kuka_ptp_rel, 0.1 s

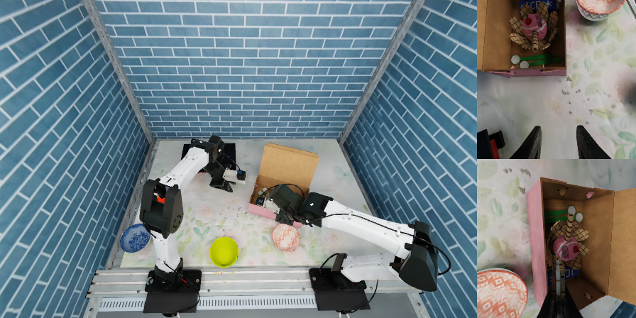R joints 54 74 57 -47 21 -26, 226 -98 158, 52 11 -85, 83 -29 47, 9. L joints -20 108 94 -71 31 87, 318 91 167, -11 -52 -85, -95 31 -7, 37. Camera -135 77 889, 64 -2 -77, -1 -100 1

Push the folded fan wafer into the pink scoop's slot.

R: PTP_REL {A1 0.56, A2 1.72, A3 0.46, A4 -0.76, A5 2.24, A6 -0.70}
R: GRIP(0.0)
L: PTP_REL {A1 -0.02, A2 0.05, A3 0.18, A4 -0.24, A5 -0.04, A6 0.06}
